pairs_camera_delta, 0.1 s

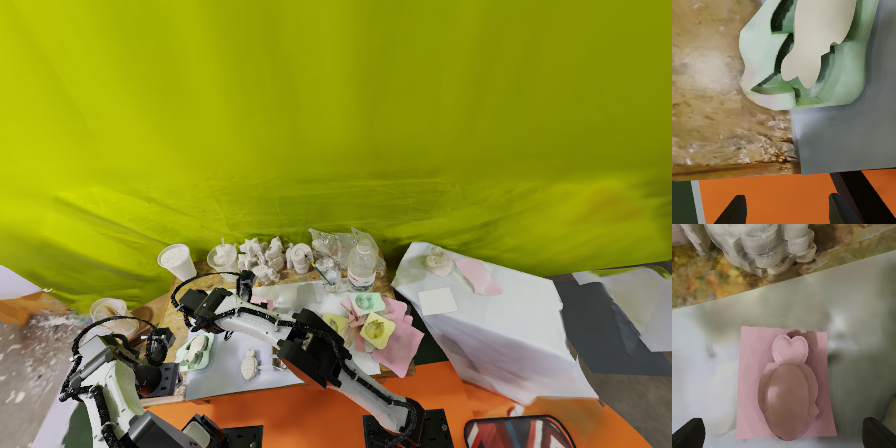R -250 250 830, 11 15 98, 98 12 -13, 87. L -416 394 703, 2 52 85, 100 -9 3, 47. Camera 862, -1 -65 -76

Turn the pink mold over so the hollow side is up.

R: position x=+0 y=-1 z=+0 rotation rx=+0.1 ry=-0.2 rz=+0.2 grip=-1 | L: position x=+0 y=+0 z=+0 rotation rx=+0.0 ry=+0.1 rz=+0.0 grip=+1
